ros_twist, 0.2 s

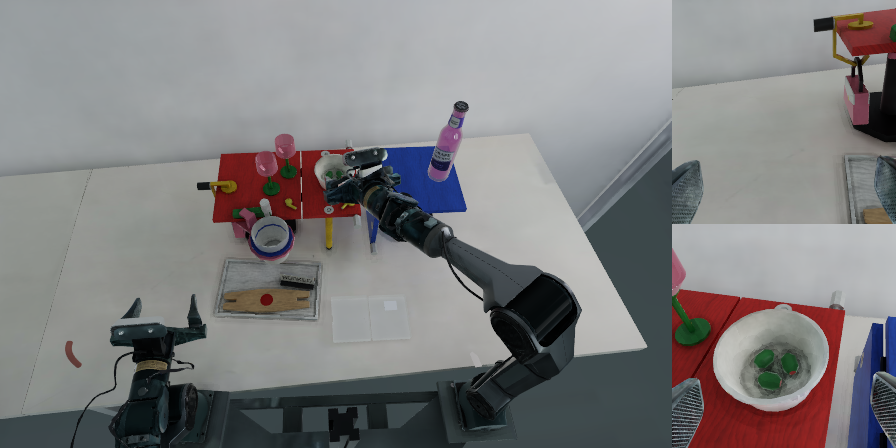R 427 -53 253, 82 30 -49, 31 -95 -6, 99. L 181 326 174, 97 10 -23, 7 -99 -11, 100. Camera -123 11 916, 54 -3 -84, -4 -100 1

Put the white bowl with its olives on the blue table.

right_twist: {linear: {x: 0.022, y: 0.063, z: -0.048}, angular: {x: -0.14, y: -0.02, z: -0.01}}
right_gripper: {position: 0.100}
left_twist: {linear: {x: 0.000, y: 0.000, z: 0.000}, angular: {x: 0.00, y: 0.00, z: 0.00}}
left_gripper: {position: 0.100}
